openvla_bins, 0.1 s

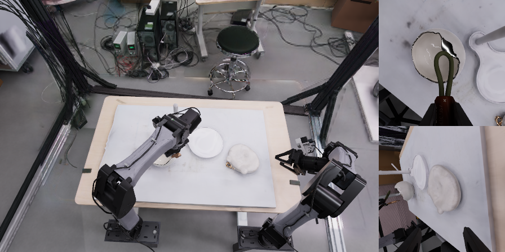R 381 143 951, -71 -1 71, 58 56 59, 55. L -74 82 906, -20 27 94, 77 -55 32, 24. Camera 1022, 0 -52 -85

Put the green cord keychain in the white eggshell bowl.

127 130 132 128 124 131 149 123 128 129 124 131 126 0
